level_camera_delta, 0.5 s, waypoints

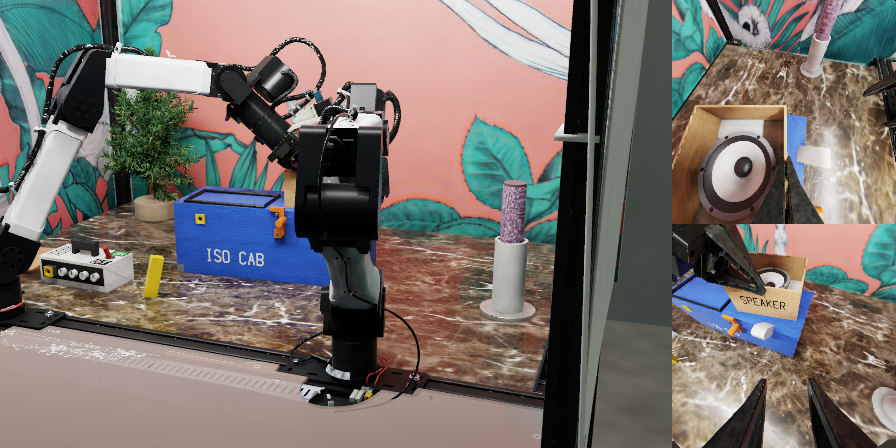R 25 323 1296, -6 58 81, 100 0 8, 41. L -29 314 1433, 73 67 -11, -14 0 -99, 4. Camera 518, 0 27 96, 100 0 0

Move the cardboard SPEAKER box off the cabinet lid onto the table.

R499500500500500500499 L500456500500499500496
